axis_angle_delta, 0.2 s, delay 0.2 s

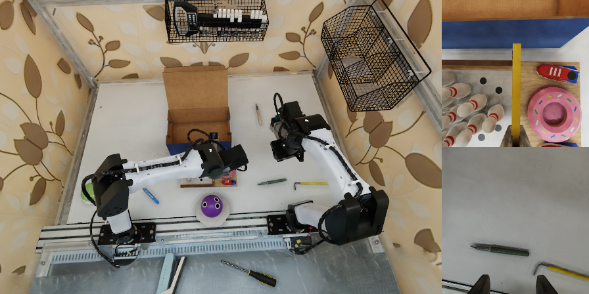R 219 -263 145, 16 5 -99, 26 -96 0, 40. L 206 -18 116, 48 3 -88, -2 -100 -5, 6. Camera -141 -33 889, 48 -2 -88, -6 -100 -1

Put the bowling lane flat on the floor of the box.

right position: 0.0 0.0 0.0; rotation: -0.13 0.98 0.16 0.1
left position: -0.1 0.3 7.0; rotation: -0.88 -0.42 0.22 2.8; gripper: 0.0
